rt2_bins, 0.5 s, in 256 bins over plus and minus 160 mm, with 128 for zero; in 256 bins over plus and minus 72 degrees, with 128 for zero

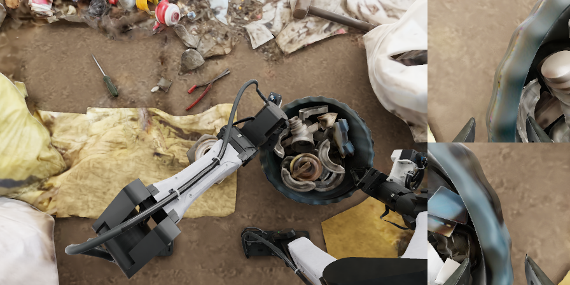R 200 -446 106, 54 1 -84, -39 -89 -26, 53. L 338 -179 99, 40 -51 -76, -50 -82 29, 49. Camera 141 -2 710, 25 -2 -97, 0 -100 2

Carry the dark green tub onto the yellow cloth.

0 135 125 151 124 122 128 255 135 124 149 125 122 128 255
